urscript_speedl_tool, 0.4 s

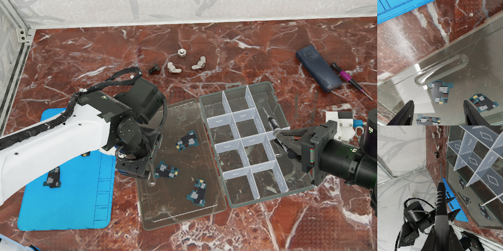R 140 528 241, -70 43 56, 18 87 -45, 13. L -127 664 249, 13 99 3, 28 -7 96, 59. Camera 726, -5 89 46, 100 6 0

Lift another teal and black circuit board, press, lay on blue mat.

speedl(in_tool([0.000, 0.000, 0.000, 0.00, 0.00, 0.00]), a=5) # right
rq_move(255) # right
speedl(in_tool([0.001, 0.001, 0.000, 0.00, 0.00, 0.00]), a=5) # left
rq_move(91) # left
